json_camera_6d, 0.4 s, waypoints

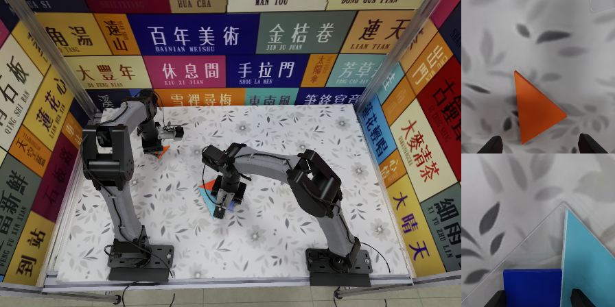R -14 166 928, -11 67 73, -95 -29 12, 57. L -281 -25 1010, -1 48 88, 21 86 -46, 64. Camera 906, 1 -51 -86
{"right": {"position": [-0.014, 0.166, 0.928], "rotation": [-0.296, 0.680, -0.671, -0.948, -0.294, 0.121], "gripper": 0.057}, "left": {"position": [-0.281, -0.025, 1.010], "rotation": [0.977, -0.183, 0.110, 0.214, 0.860, -0.463], "gripper": 0.064}}

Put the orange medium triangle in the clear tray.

{"right": {"position": [-0.009, 0.168, 0.925], "rotation": [-0.305, 0.672, -0.674, -0.948, -0.281, 0.149], "gripper": 0.057}, "left": {"position": [-0.283, -0.011, 1.030], "rotation": [0.978, -0.173, 0.116, 0.208, 0.847, -0.489], "gripper": 0.064}}
